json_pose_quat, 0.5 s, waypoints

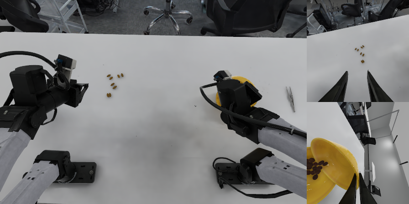R 270 -325 160, 75 -58 -30, 7 -39 92, 4. L 262 257 184, 76 -28 -59, -35 -94 0, 40. Camera -81 2 715, 46 1 -89, 1 -100 -1
{"right": {"position": [0.270, -0.325, 0.160], "rotation": [0.491, 0.766, 0.256, 0.327], "gripper": 0.004}, "left": {"position": [0.262, 0.257, 0.184], "rotation": [0.080, 0.877, -0.158, 0.447], "gripper": 0.040}}

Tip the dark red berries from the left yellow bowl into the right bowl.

{"right": {"position": [0.256, -0.322, 0.169], "rotation": [0.558, 0.719, 0.237, 0.339], "gripper": 0.000}}
